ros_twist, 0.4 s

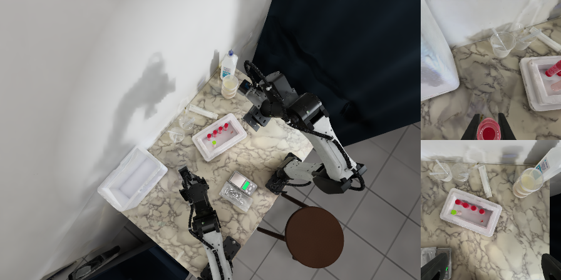R 273 -270 319, 50 0 -87, 3 -100 2, 94. L 321 43 141, 73 -31 -60, -39 -92 1, 18. Camera 214 39 1088, 13 -17 -98, -78 -62 0

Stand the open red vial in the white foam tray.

right_twist: {linear: {x: 0.000, y: 0.000, z: 0.000}, angular: {x: 0.00, y: 0.00, z: 0.00}}
right_gripper: {position: 0.094}
left_twist: {linear: {x: -0.009, y: -0.224, z: -0.002}, angular: {x: 0.02, y: -0.01, z: -0.01}}
left_gripper: {position: 0.014}
